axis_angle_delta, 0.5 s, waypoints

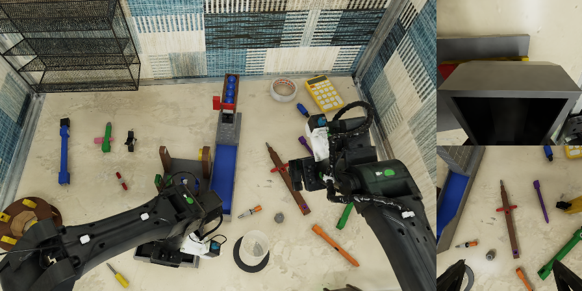R 296 -267 207, 49 7 -87, 14 -99 0, 94. L 161 85 56, -11 30 -95, -97 16 17, 56. Camera 19 -46 827, 49 -2 -87, -5 -100 -1

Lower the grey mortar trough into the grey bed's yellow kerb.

right position: 0.0 0.0 0.0; rotation: -0.84 -0.16 0.52 0.1
left position: -0.1 -0.1 -1.2; rotation: -0.30 -0.89 -0.35 1.4; gripper: 1.4
